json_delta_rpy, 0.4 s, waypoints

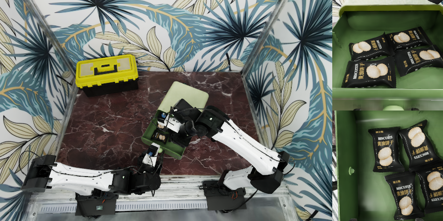R 175 -67 268, 18 33 -93, 88 -47 1, 49. L 134 13 191, 84 -42 -34, -44 -90 -1, 44. Camera -111 -10 962, 50 -2 -86, -3 -100 1

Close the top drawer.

{"right": {"position": {"x": -25.4, "y": -38.7, "z": 26.4}, "rotation": {"roll": 13.0, "pitch": -6.7, "yaw": 0.3}, "grip": 0.56}, "left": {"position": {"x": 27.5, "y": -21.0, "z": -1.5}, "rotation": {"roll": 0.0, "pitch": 0.9, "yaw": -0.9}, "grip": 0.50}}
